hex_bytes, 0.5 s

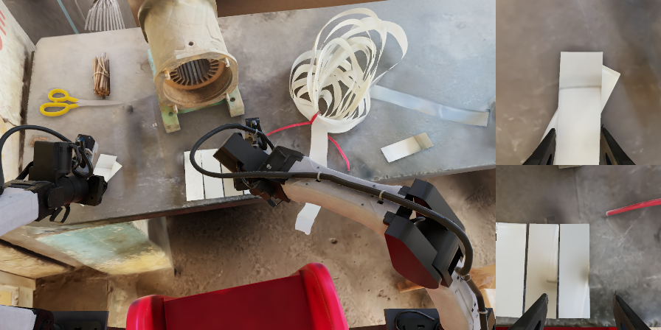R 19 809 357, -6 86 51, 99 -1 14, 59. L -357 848 332, 8 89 45, 99 0 -16, 42. Camera 866, 0 91 41, 100 0 0

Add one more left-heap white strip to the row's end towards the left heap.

906D8E5FB4F57DFCA757491EABD6C888F7966DC9C3
